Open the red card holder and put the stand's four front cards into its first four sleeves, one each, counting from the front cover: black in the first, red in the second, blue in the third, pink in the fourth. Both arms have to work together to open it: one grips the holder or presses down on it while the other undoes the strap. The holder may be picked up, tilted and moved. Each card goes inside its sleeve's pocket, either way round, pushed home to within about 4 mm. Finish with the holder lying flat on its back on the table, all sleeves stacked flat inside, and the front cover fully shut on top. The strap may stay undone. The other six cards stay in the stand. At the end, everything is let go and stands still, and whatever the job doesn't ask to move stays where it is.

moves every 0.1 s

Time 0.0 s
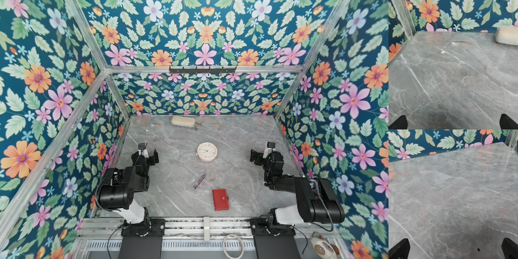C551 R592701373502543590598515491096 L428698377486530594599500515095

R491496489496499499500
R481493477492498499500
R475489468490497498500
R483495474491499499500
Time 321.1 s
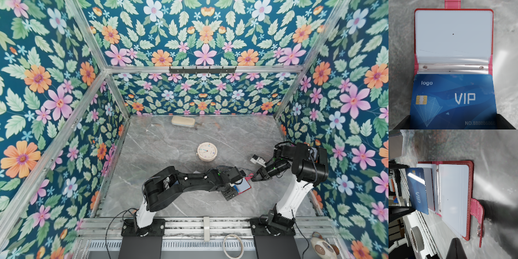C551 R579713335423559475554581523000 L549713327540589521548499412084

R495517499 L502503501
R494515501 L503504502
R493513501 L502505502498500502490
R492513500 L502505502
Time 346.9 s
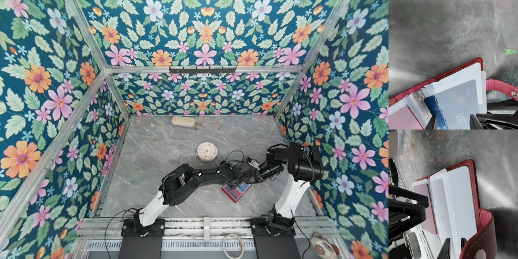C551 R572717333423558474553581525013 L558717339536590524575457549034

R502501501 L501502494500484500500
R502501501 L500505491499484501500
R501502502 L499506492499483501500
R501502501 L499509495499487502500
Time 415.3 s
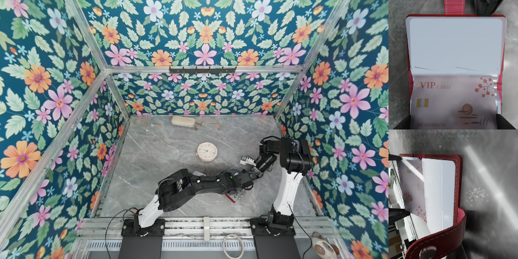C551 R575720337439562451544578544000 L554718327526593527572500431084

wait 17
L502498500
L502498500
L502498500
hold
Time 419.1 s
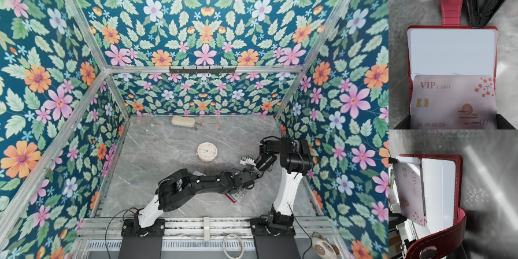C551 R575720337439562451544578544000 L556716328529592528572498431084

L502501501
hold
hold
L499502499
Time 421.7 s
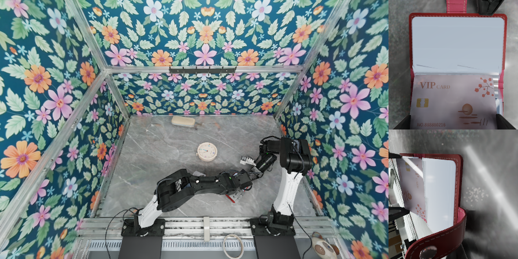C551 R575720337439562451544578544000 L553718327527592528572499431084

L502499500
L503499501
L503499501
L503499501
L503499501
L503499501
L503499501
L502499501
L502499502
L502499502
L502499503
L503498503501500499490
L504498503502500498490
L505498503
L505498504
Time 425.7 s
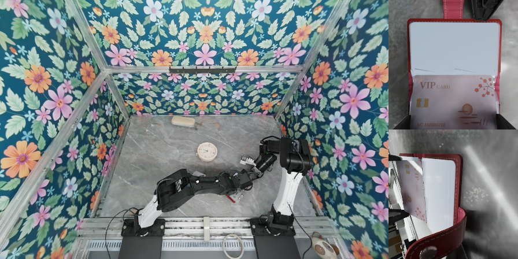C551 R575720337439562451544578544000 L555718327529591528572499430084

L502500502
L502500502
L502500502
L502500502
L502500502
L501500502
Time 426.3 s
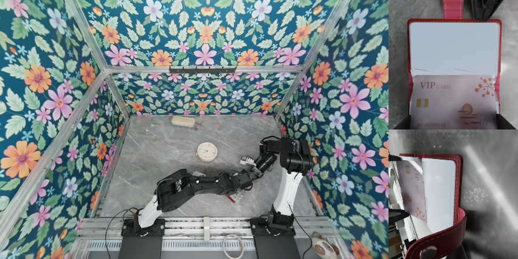C551 R575720337438562451544578544000 L555718327530591529572499430084

L502500502
L501500501
L496503497497500502490
L493505495496500504490
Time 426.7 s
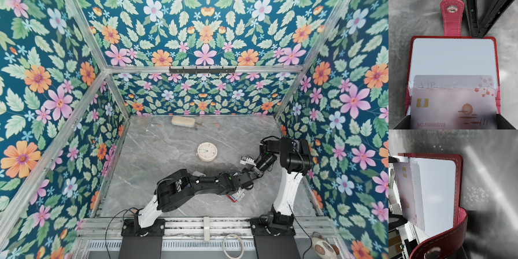C551 R575720337438562451544578544000 L557716329534588533572498431084

L491506493495500504490
L491506493495500504490
L491506493495500504490
L494506495498500503490
L496506497501500501490
L498507500503500499490
L501508501505500497490
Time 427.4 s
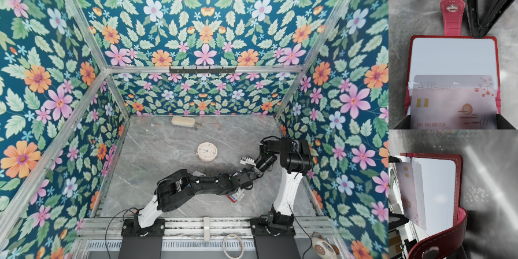C551 R575720337438562451544578544000 L557717329534588533572498431084

L502507502505500496490
L503505503506500496490
L505504505506500495490
L506503506506500495490
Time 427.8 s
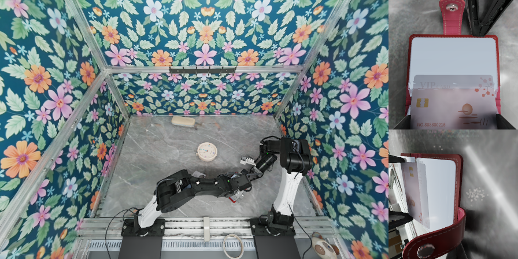C551 R575720337438562451544578544000 L557718329536586535572498431084

L507503507506500494490
L508502508507500494490
L510502509507500493490
L511502510508500493490
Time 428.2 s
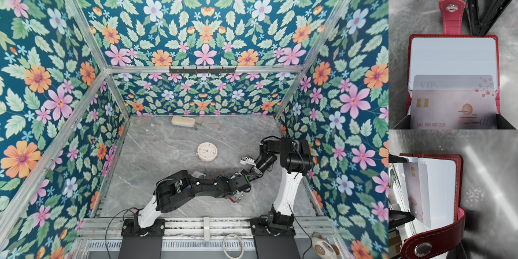C551 R575720337438562451544578544000 L557718329537585537572498430084

L511501511508500492490
L512501511508500492490
L512501512508500492490
L513501512508500492490
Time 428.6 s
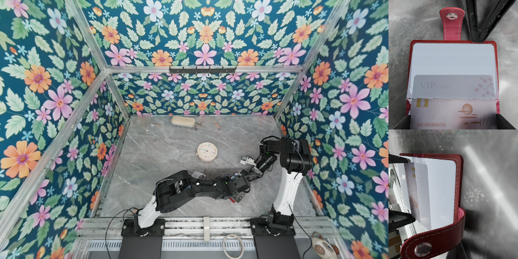C551 R575720337438562451544578544000 L559718330541582540572498431084

L510502510507500494490
L506503506505500497490
L503503504504501498490
L502503503503501499490
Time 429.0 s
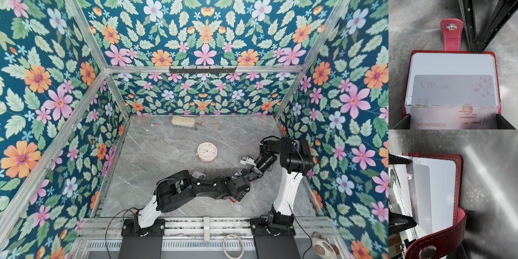C551 R575720337438562451544578544000 L560718332544579542572497431084

L502504503503501499490
L501503503
L501503502
L501502502
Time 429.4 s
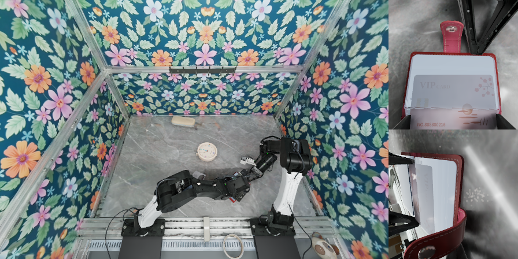C551 R575720337438562451544578544000 L561718332545578543572497430084

hold
hold
hold
hold
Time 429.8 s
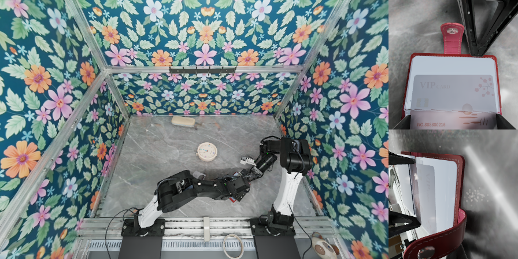C551 R575720337438562451544578544000 L561719333545578544572497430084

hold
L498500499
L498500499
L498500499
L498500499
L499501500
L499501500501501500490
L500501501502501499490
L501501501502502498490
L501501502503502498490
L502500503503502498490
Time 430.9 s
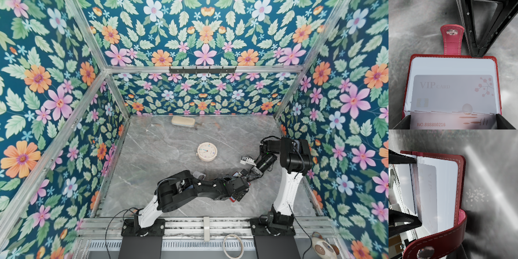C551 R575720337438562451544578544000 L561719333547576544571498429084

L502500502502502498505
L502500501
L501499501
hold
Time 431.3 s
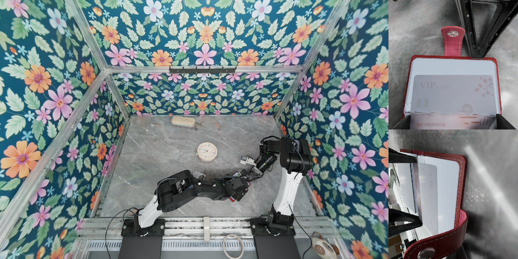C551 R575720337438562451544578544000 L561719333548575545570498429085

hold
L501499500500500499514
L501499500500500499510
L501499499500500500507
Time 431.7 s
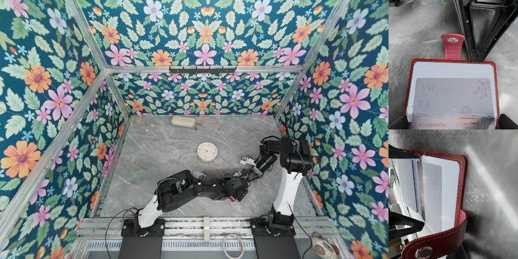C551 R575720337438562451544578544000 L562718334550574545570497429094

L499501498
L498503497
L498502497
L498502497
L498502498
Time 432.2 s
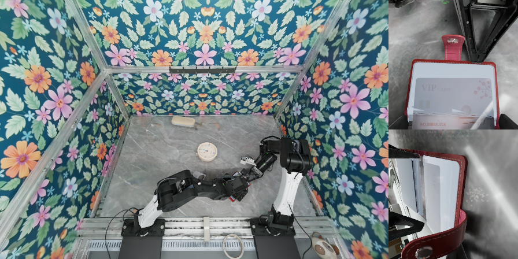C551 R575720337438562451544578544000 L562718334549574545570497429094

L498502499
hold
hold
hold
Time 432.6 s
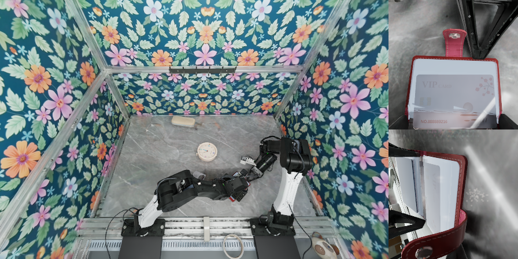C551 R575720337438562451544578544000 L561719334548575545570498429094

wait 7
L501492500
L500485499
L499479498
L498474498
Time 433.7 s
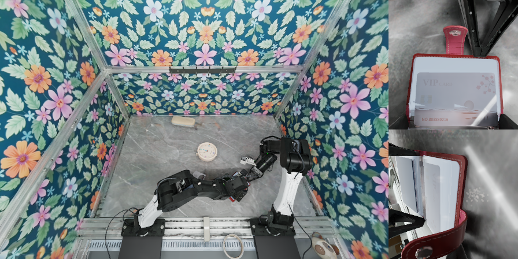C551 R575720337438562451544578544000 L560719333546577544570499429094

L489467490503500496470
L481461482506500492470
L473461474507500490483
R500497500501502499500 L472466470508500490468
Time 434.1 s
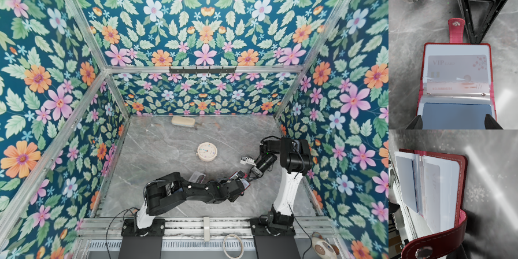C551 R575720337438562451544578544000 L553711327549574547569500428058

R500494500503505498500 L474469472508499489468
R500491501504507497500 L474471475507498488482
R501487503505508496500 L472474475506498489466
R501484504505510496500 L471477475505497490467
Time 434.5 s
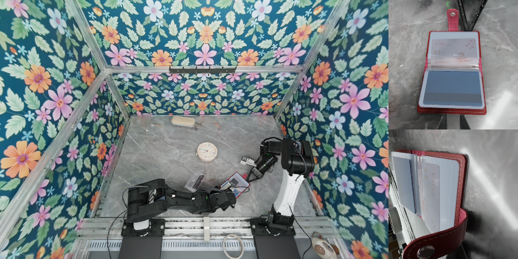C551 R575720336439565456548575545000 L543705318554567551568501427007

R500482504504510496500 L473480475504497491486
R495478502508508491514 L482486485503497493500
R490474499510505487514 L490490495502497494500
R486471496512503483525 L496494501501497495500
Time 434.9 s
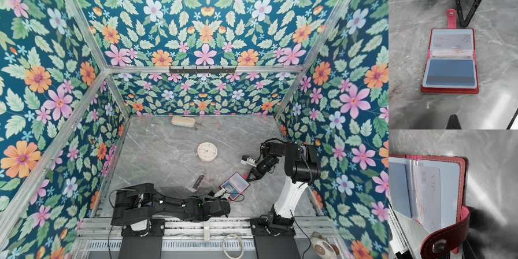C551 R573718336446577466557563552016 L539702312556564553568501427000

R483473496512502481514 L496496501500498496500
R484477494511503480521 L497496500500498497500
R486480493511505480514 L497496500500498497500
R487483494511505480521 L498496500500499497500
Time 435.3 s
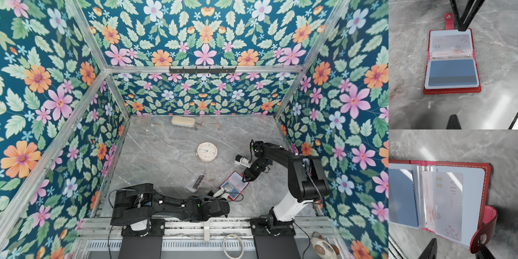C551 R567714335466591479565540565043 L538702313556563554569500428000

R489485496512506480514 L499496500
R491489499511508482520 L500497499
R494493500510509485513
R497494501509509489507
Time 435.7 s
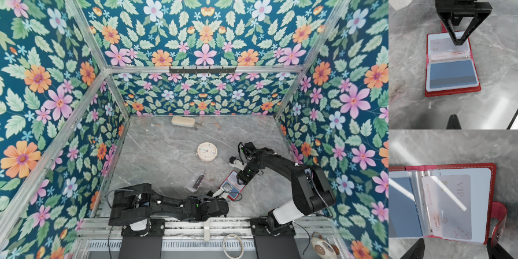C551 R562714334484598490571518568065 L538700313557561554570498428000

R498495502508509491513
R496494503508508492513
R495495502509507492507
R496494501507506494500
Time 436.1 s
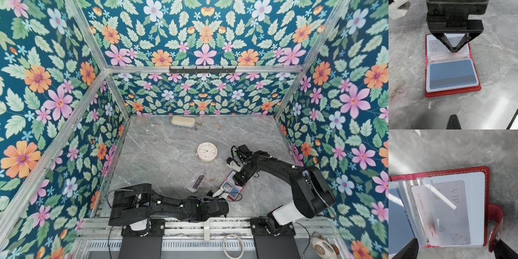C551 R561716334495600499574504567078 L538700313557561554570498428000

R498493500505506497500
R500490501503506500500
R500490500502505502500
R500490497501503502500
